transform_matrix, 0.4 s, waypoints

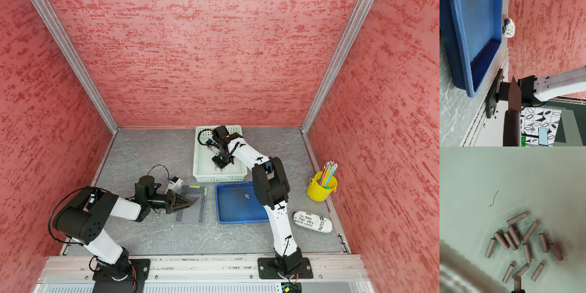R 444 -71 60, 24 15 -96, 69 -72 6, 3. L 215 64 103, -6 -99 -13, 2 -13 99, 10. Camera -133 -58 888, 64 -1 -77, -1 -100 0
right matrix: 0.680 0.694 0.238 0.444 0.679 -0.718 0.154 -0.071 0.277 0.057 -0.959 0.060; gripper: 0.003
left matrix: 0.998 0.015 -0.060 0.215 -0.058 -0.132 -0.990 0.064 -0.023 0.991 -0.131 0.103; gripper: 0.010

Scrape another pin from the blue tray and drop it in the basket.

right matrix: 0.670 0.692 0.271 0.466 0.684 -0.716 0.138 -0.076 0.289 0.093 -0.953 0.050; gripper: 0.024
left matrix: 0.999 0.015 -0.048 0.217 -0.045 -0.135 -0.990 0.064 -0.022 0.991 -0.134 0.103; gripper: 0.000
